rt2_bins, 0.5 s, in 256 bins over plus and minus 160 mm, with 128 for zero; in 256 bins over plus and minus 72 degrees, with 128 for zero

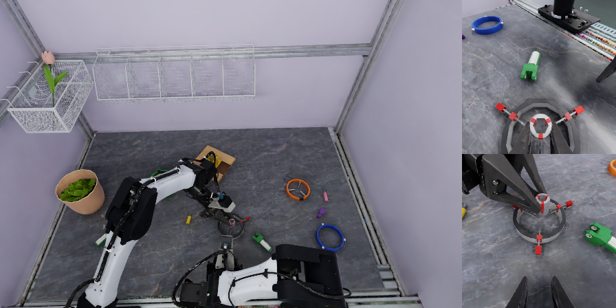R 166 -51 46, 82 -10 -57, -12 -99 0, 25. L 277 -61 51, -52 -69 -50, -80 60 -1, 20. Camera -106 -60 888, 63 -1 -78, -2 -100 -1

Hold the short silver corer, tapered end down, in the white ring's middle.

0 128 128 128 128 128 128 189 127 127 117 129 127 128 255
